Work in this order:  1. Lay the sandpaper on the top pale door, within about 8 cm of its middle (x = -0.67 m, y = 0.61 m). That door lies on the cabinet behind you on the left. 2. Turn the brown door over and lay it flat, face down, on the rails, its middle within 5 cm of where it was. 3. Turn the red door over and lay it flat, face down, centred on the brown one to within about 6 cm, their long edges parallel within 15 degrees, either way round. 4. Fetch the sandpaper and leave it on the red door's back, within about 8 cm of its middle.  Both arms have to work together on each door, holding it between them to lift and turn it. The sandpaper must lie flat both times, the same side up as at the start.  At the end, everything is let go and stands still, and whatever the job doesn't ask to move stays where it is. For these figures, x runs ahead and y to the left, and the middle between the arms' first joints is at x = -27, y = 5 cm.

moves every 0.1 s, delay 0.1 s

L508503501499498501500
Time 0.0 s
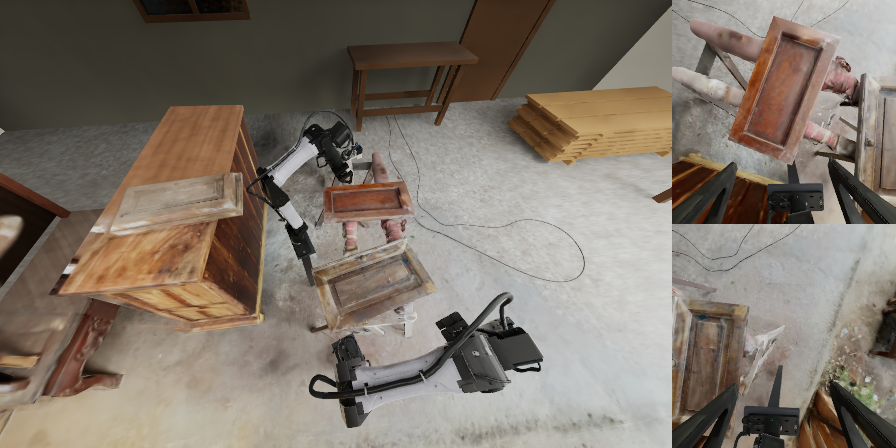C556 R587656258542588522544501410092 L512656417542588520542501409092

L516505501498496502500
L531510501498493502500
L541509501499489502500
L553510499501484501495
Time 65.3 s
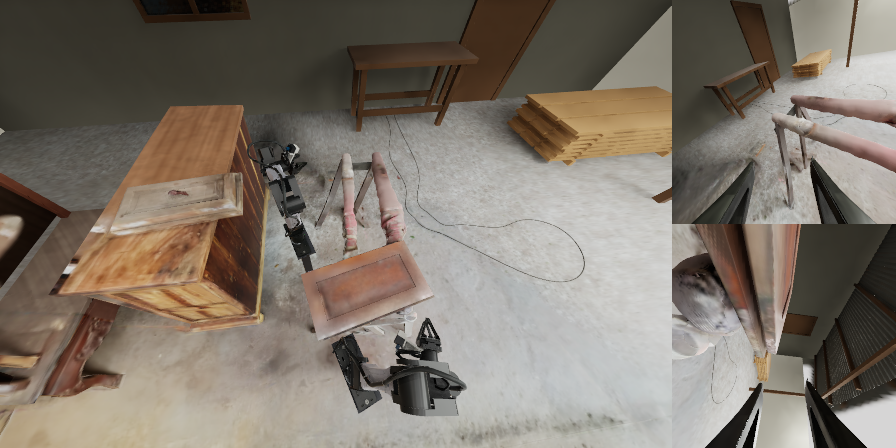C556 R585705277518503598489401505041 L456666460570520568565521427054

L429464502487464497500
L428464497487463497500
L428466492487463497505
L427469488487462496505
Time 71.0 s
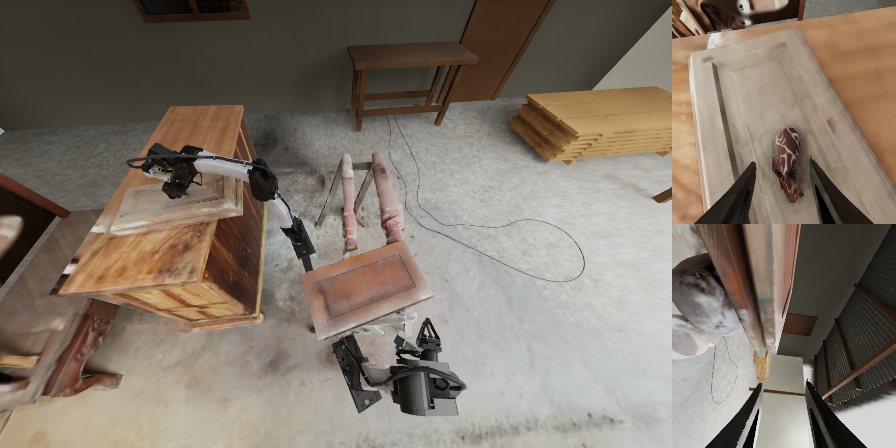C556 R585705277518503598489401505041 L334654389431572507509499600050

L502506502500502498492
L502506502500502499492
L501503502499502499492
L500502501499501499492
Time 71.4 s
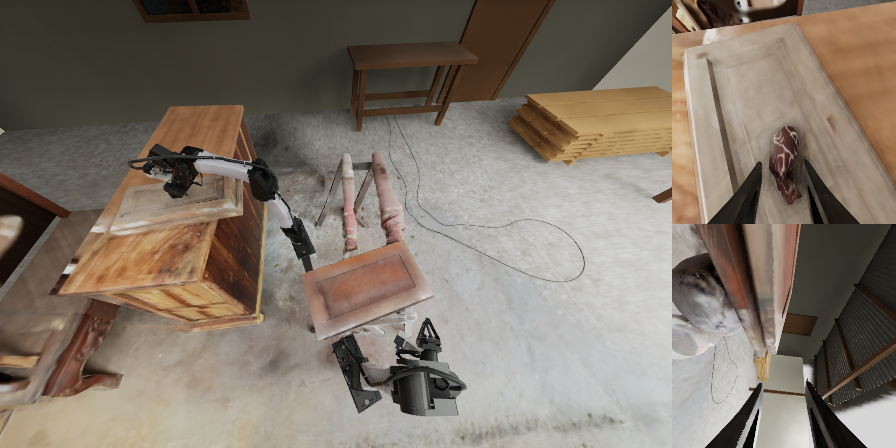C556 R585705277518503598489401505041 L335655390432573508510499599038

L500500500500501500492
L500500500500500500492
L500500500500500500492
L500500500500500500492
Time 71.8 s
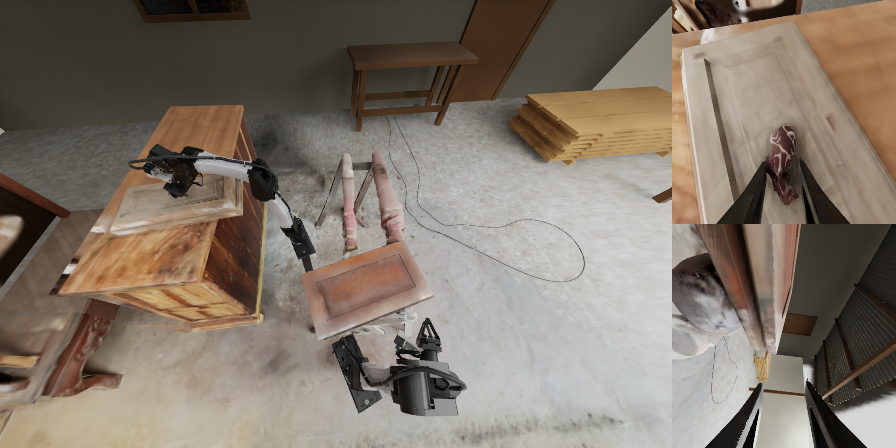C556 R585705277518503598489401505041 L335656390432573508511499599030

L500500500500500500492
L500500500500500500492
L500500500500500500495
L500500500500500500506
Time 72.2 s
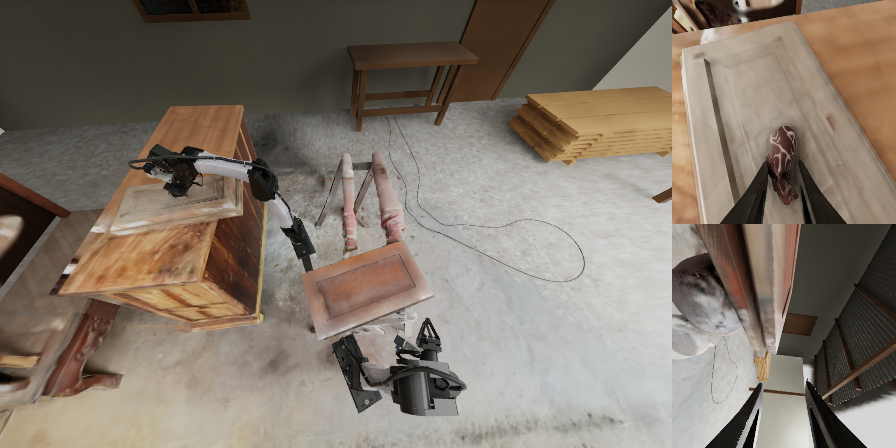C556 R585705277518503598489401505041 L335656390432573508511499599028

L501494500
L502488500
L503475499
L500464500
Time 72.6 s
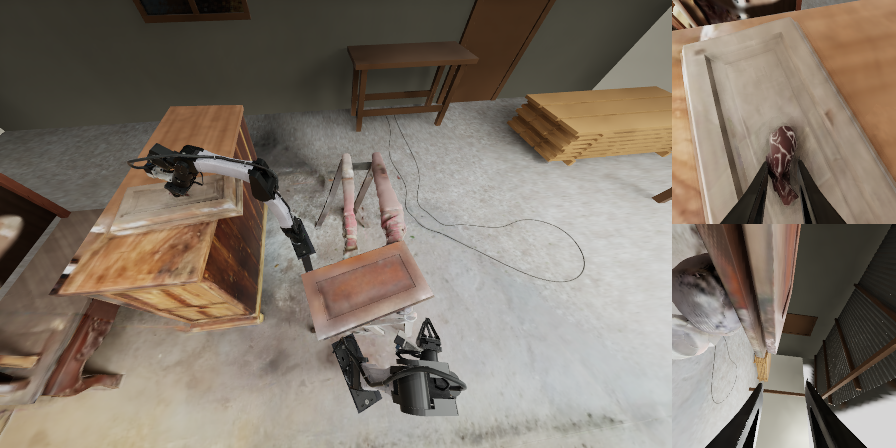C556 R585705277518503598489401505041 L337654390434574508511499599028

L495475500
L492493500
L492507500
L492510500
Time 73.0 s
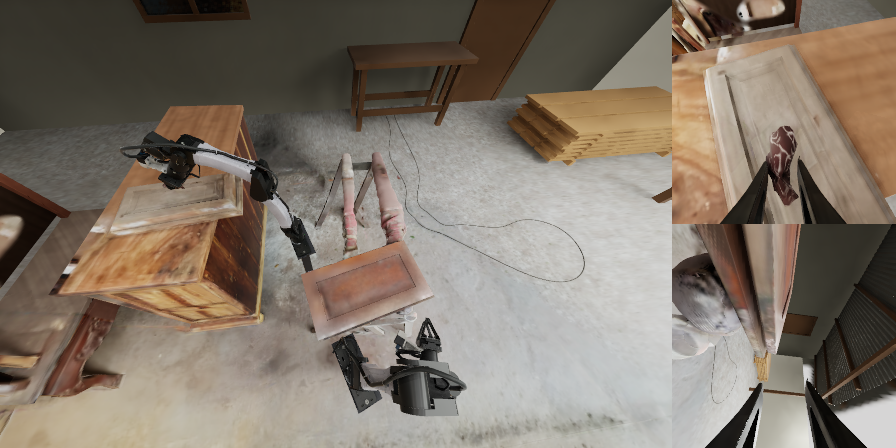C556 R585705277518503598489401505041 L338644390431572508511500599028

L493509500
L493508500
L494506500
L497502500
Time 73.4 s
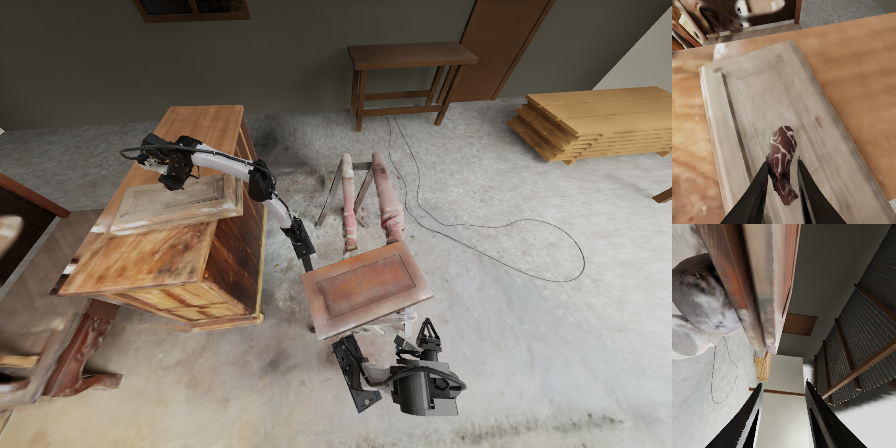C556 R585705277518503598489401505041 L337646390432573508511499599028

L499498499
L500497499
hold
hold
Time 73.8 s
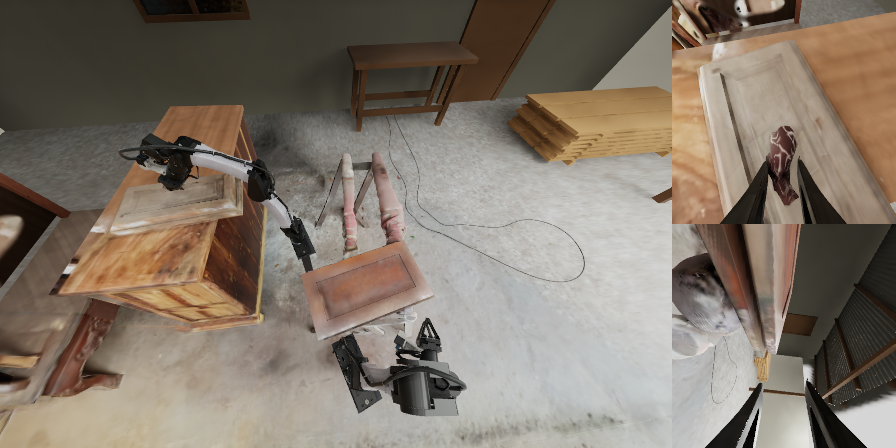C556 R585705277518503598489401505041 L336646390432573508511499599028

hold
L506498506500501500500
L512496513500503499500
L524492525499507499500
L534486535499510501500
L549479545499514502500
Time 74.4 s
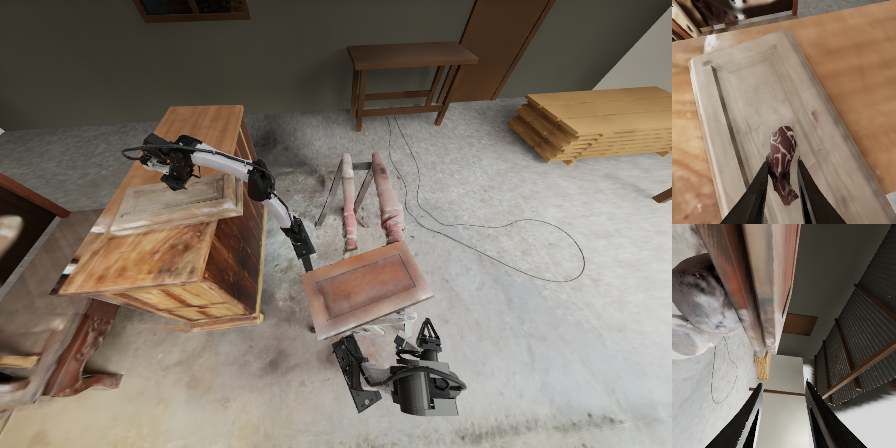C556 R585705277518503598489401505041 L340647395435575511516499599028

L561476547499516502500
L571479551499519502500
L575483553499521502500
L581488550499523501500
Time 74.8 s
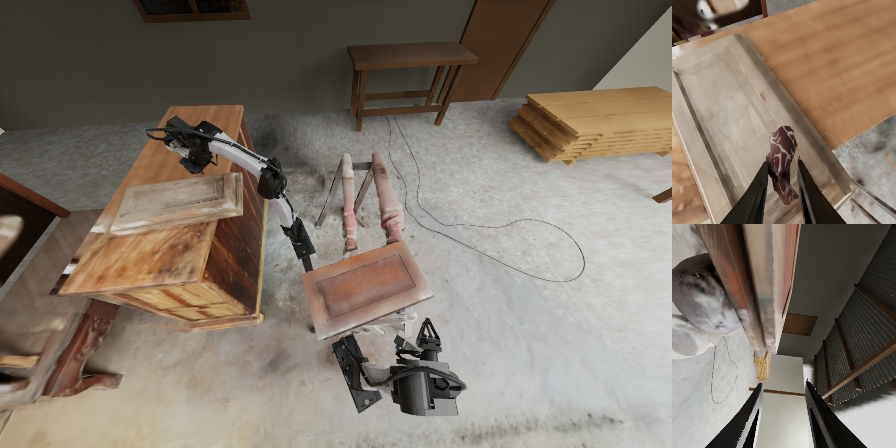C556 R585705277518503598489401505041 L358640411437575523534500594028

L582490546500524501500
L585493540500525501500
L587496536500527501500
L590500529500528501500
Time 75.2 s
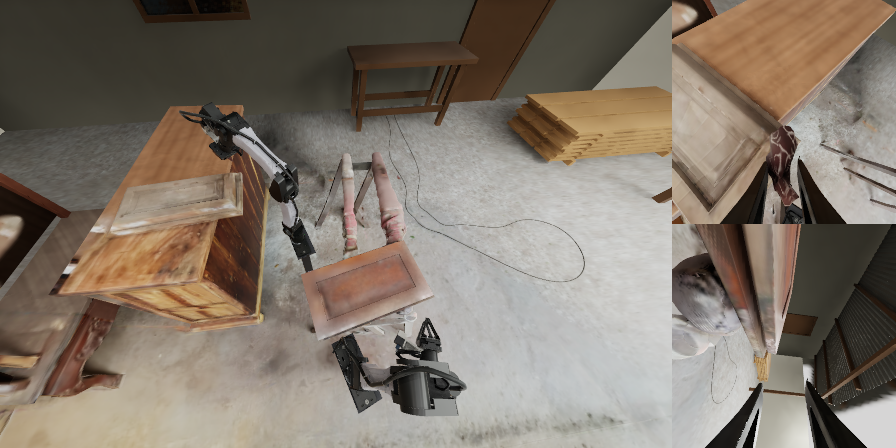C556 R585705277518503598489401505041 L386635428447574542562500579028

L590502524500530501500
L591506516500531500500
L591508511500532500500
L590512503499534500500
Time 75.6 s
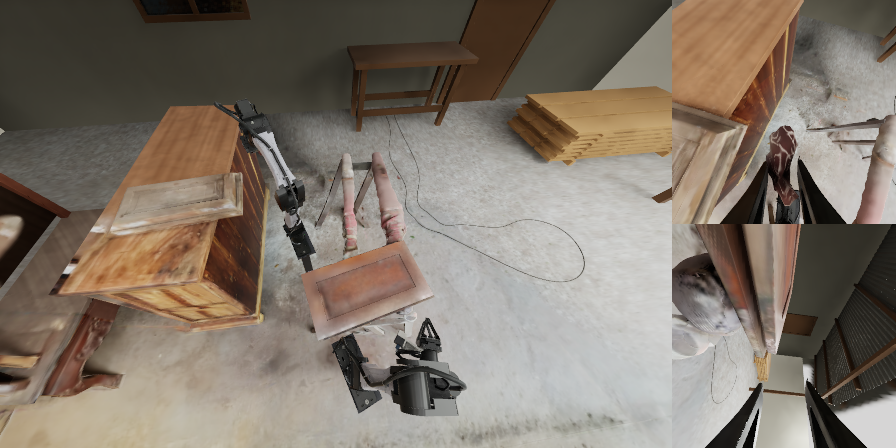C556 R585705277518503598489401505041 L418635438467572561587500548028

L588513497499535500500
L583516490499535500500
L580517485499535500500
L576518480499534500500
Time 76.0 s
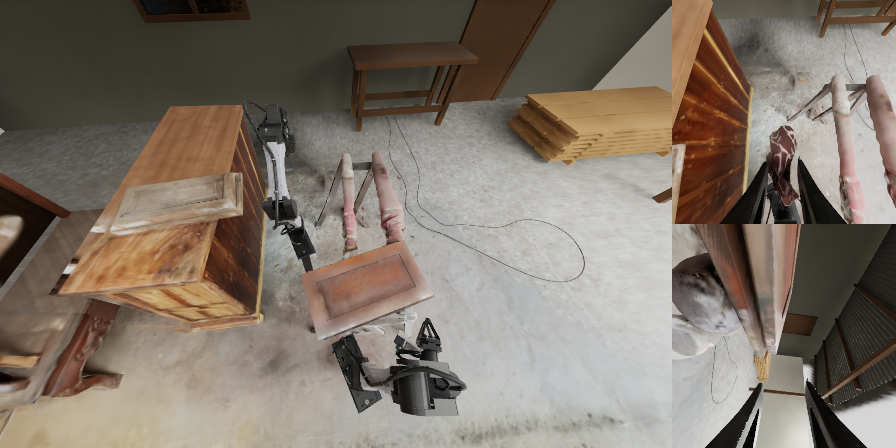C556 R585705277518503598489401505041 L454638437502573569600500498028

L573517477499535500500
L569519472499534501500
L567520468500535501500
L564521462500534500500
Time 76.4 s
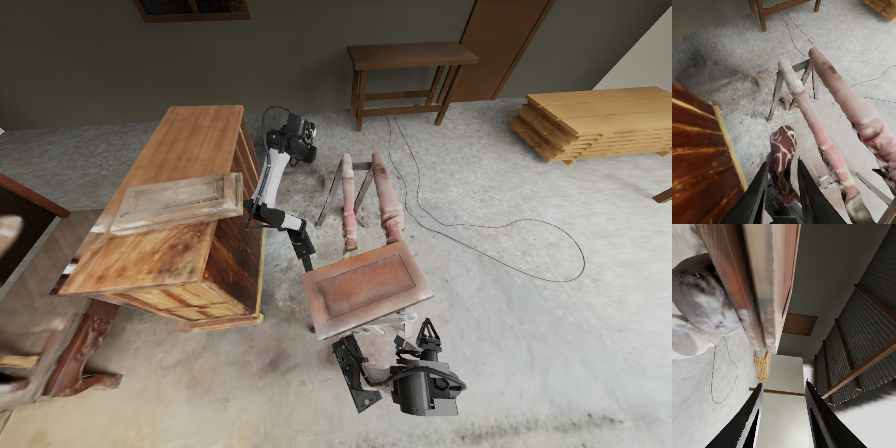C556 R585705277518503598489401505041 L478642430529573562591500458028

L562521457500534500500
L559523450499535501500
L557525446499535501500
L554527439499534501500
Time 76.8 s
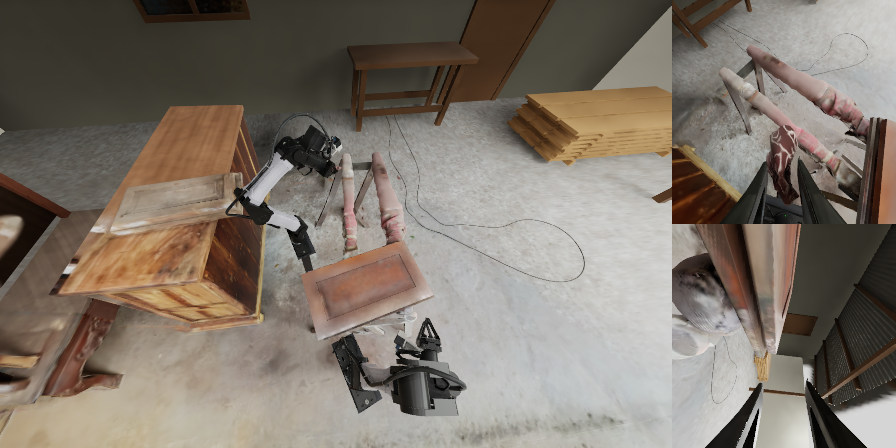C556 R585705277518503598489401505041 L501648414554573542562499421028

L551529434499535502500
L545531428499534502500
L542534426500533503500
L535537421500531503500
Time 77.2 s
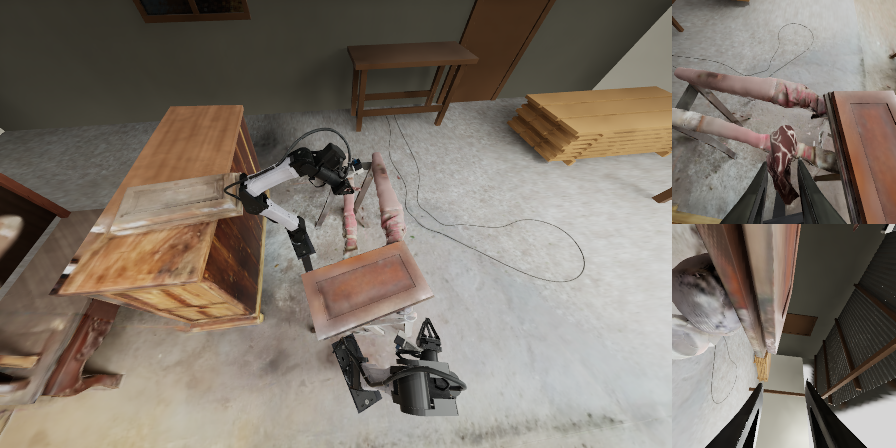C556 R585705277518503598489401505041 L520655390568572515522499402028

L529539420500530504500
L521541418501529504500
L516543418501528503500
L509546417501527503500
